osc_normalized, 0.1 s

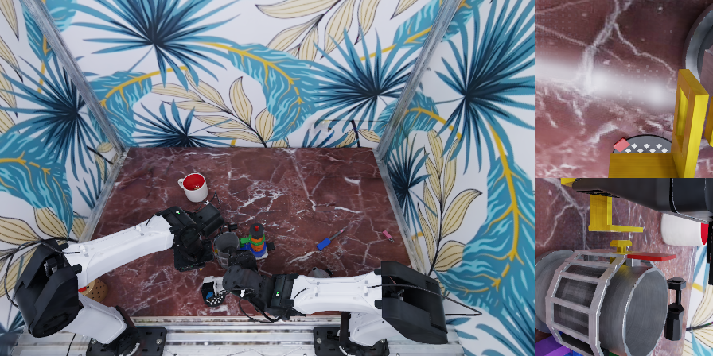R 183 18 134, 70 46 -55, 55 15 82, 57. L 185 124 94, 0 0 -100, 24 -97 0, 4. Camera -109 -65 883, 62 -1 -78, 0 -100 1

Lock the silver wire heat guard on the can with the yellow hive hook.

[0.000, 0.000, 0.000, 0.000, 0.000, 0.000, -0.22, 0.000, 0.000, 0.000, 0.000, 0.000, 0.000, 1.00]
